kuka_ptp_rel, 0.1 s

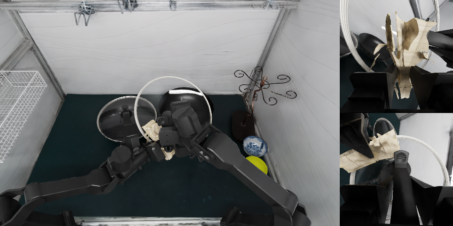R joints 47 69 78 -42 23 -70, 288 -96 341, 81 29 -51, 51 9 86, 27. L joints -58 79 41 32 -16 -46, 269 -35 252, 74 -66 -11, -42 -59 69, 18. Camera -136 -66 890, 65 -2 -76, -2 -100 0

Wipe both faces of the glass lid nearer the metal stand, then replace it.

R: GRIP(0.0)
L: PTP_REL {A1 0.86, A2 -0.64, A3 0.49, A4 -1.20, A5 1.13, A6 1.02}
L: GRIP(0.0)
